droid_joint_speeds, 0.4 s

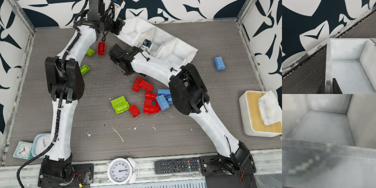R joints 44 148 128 -59 47 74, 468 -26 32, 58 -43 -69, -58 -82 2, 31. L joints -15 149 137 -26 23 15, 647 73 115, 61 -55 -57, -65 -76 3, 11. Camera -47 25 771, 43 -2 -90, -6 -100 0

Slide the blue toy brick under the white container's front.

[-0.01, 0.01, -0.01, 0.02, 0.00, 0.01, 1.00, 0.00, 0.00, 0.00, 0.00, 0.00, 0.00, 1.00]
